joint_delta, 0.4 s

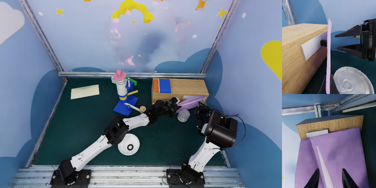R joints -31 108 34 58 -30 88, 414 -465 100, 97 -2 -24, -23 12 -96, 39. L joints -54 169 139 26 16 1, 407 -334 90, 34 -94 -7, -94 -34 0, 2. Camera -131 -47 880, 63 -2 -77, -1 -100 2

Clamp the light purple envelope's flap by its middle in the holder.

R466314437366476379501 L505436430512518497498
